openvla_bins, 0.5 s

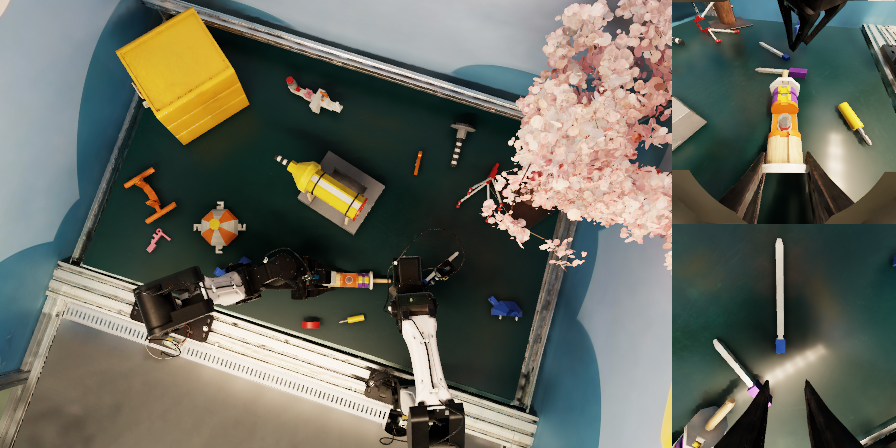R 197 168 1343, 24 0 97, 64 75 -16, 36. L -16 138 1375, 86 9 50, -2 99 -14, 44. Camera 1404, 0 -13 -99

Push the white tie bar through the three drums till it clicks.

129 129 129 127 128 127 100 128 128 128 128 128 128 0
